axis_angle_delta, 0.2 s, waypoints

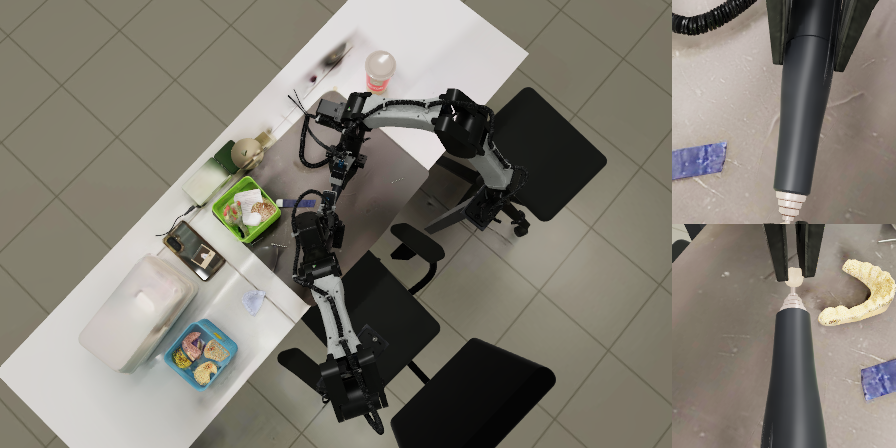R 346 -29 80, -31 73 -60, 92 38 -1, 28. L 308 60 99, 33 -57 -75, -86 -51 0, 8. Camera 185 169 1133, 9 -10 -99, -75 -66 0

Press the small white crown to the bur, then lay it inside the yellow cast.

right gripper: 0.0
left position: 0.2 -0.7 -0.2; rotation: 0.30 0.86 0.42 0.3; gripper: 0.3
